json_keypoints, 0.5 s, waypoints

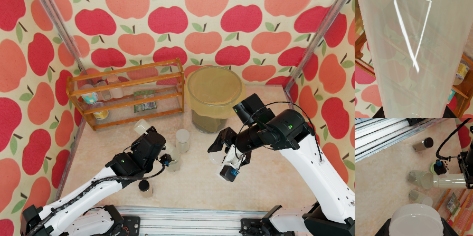R 169 -76 331, 1 57 -82, 42 74 52, 54. L 295 167 243, 89 8 -46, -36 74 -57, 54. Camera -97 33 919, 57 3 -82, 2 -100 -2
{"right": {"points": [168.0, -145.0, 429.2, 153.2, -103.4, 311.6, 184.4, -48.7, 350.2]}, "left": {"points": [188.9, 157.3, 297.8, 281.7, 194.8, 221.9, 308.5, 140.0, 263.8]}}

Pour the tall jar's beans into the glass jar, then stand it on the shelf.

{"right": {"points": [167.9, -144.8, 429.2, 156.6, -97.0, 316.1, 180.8, -54.7, 345.9]}, "left": {"points": [188.9, 156.5, 294.9, 283.8, 185.9, 221.8, 304.4, 143.0, 253.8]}}
